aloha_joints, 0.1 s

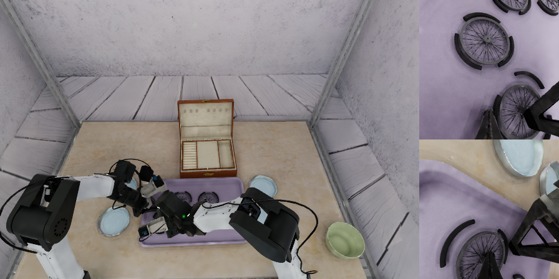R joints 60 113 61 3 0 -61, 245 105 23, 33 55 -77, 76 32 56, 0. L joints -13 105 51 -24 40 43, 291 128 17, 2 -66 -75, -87 -38 31, 0. Camera -120 -51 869, 66 -2 -75, -1 -100 1
[-0.224, 1.834, 0.885, -0.410, 0.699, 0.754, 0.00, 1.041, 1.974, 1.059, 0.048, -0.003, -1.062, 0.00]

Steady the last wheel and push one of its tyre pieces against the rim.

[-0.204, 1.855, 0.959, -0.490, 0.710, 0.781, 0.00, 1.041, 1.974, 1.051, 0.026, -0.003, -1.061, 0.00]
